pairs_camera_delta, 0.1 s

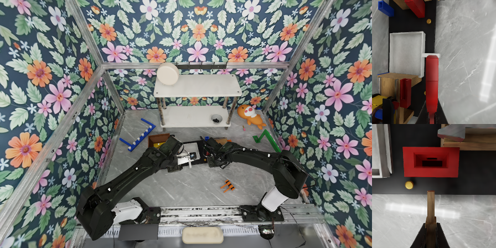R 164 228 898, -5 41 91, 99 -12 10, 11. L -33 201 797, 35 31 89, 17 91 -39, 8. Camera 908, 0 -63 -78

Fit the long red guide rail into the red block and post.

R: position x=-2 y=+0 z=-3 rotation rx=+0.6 ry=-0.5 rz=+0.1 grip=-11 | L: position x=+0 y=+0 z=+0 grip=-8
